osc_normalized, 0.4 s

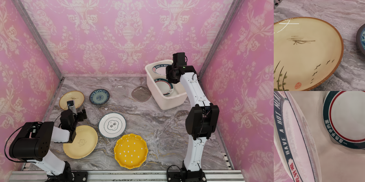R 542 -247 228, 65 13 -75, -74 -8 -66, 5. L 384 343 66, 90 18 -39, 18 -98 -4, 93. Camera -109 -46 883, 62 0 -78, 0 -100 0

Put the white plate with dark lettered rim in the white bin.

[0.018, -0.002, -0.319, -0.004, 0.031, -0.005, 1.00, 0.000, 0.000, 0.000, 0.000, 0.000, 0.000, -1.00]
